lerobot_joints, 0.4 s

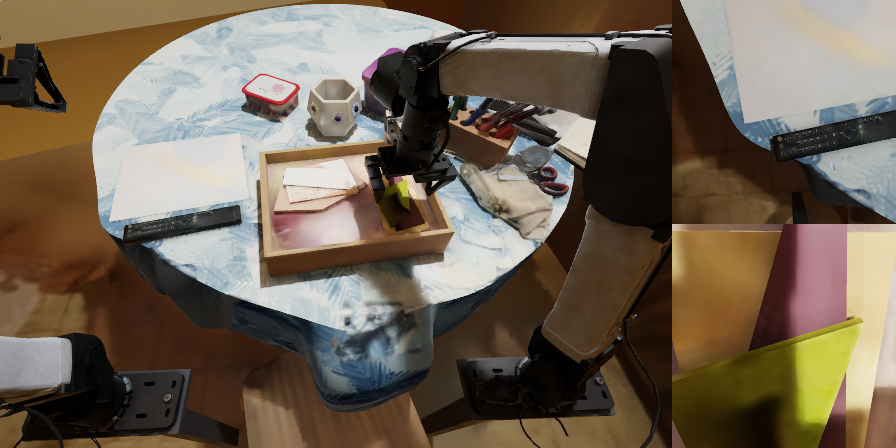R joints 28 108 85 -67 0 19, 312 -146 83, 0 0 -100, 14 -99 0, 95. L joints 13 76 98 -84 6 11, 272 358 302, 47 2 -88, 1 -100 -1, 95. Camera -86 -1 547, 58 -4 -81, -4 -100 2
{"right_j1.pos": 27.9, "right_j2.pos": 108.2, "right_j3.pos": 85.4, "right_j4.pos": -67.1, "right_j5.pos": 0.3, "right_j6.pos": 19.3, "right_grip.pos": 100, "left_j1.pos": 13.2, "left_j2.pos": 76.1, "left_j3.pos": 97.6, "left_j4.pos": -83.9, "left_j5.pos": 5.5, "left_j6.pos": 11.5, "left_grip.pos": 100}

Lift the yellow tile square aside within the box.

{"right_j1.pos": 28.4, "right_j2.pos": 108.9, "right_j3.pos": 81.0, "right_j4.pos": -62.3, "right_j5.pos": 0.2, "right_j6.pos": 19.8, "right_grip.pos": 100, "left_j1.pos": 13.2, "left_j2.pos": 76.1, "left_j3.pos": 97.6, "left_j4.pos": -83.9, "left_j5.pos": 5.5, "left_j6.pos": 11.5, "left_grip.pos": 100}
